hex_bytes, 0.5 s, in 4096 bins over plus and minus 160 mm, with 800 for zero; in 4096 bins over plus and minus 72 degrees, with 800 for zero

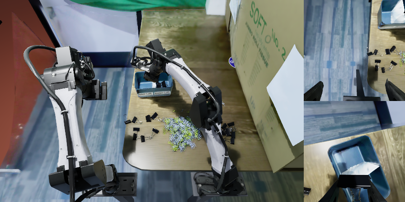R -33 688 638, -37 83 41, 32 -31 90, 40. L -237 545 416, -3 88 48, 100 2 3, 92. Camera 866, -2 82 57, 100 2 0

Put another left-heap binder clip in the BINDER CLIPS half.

4FD9BAA6380F7F9673D33800800800800800800000
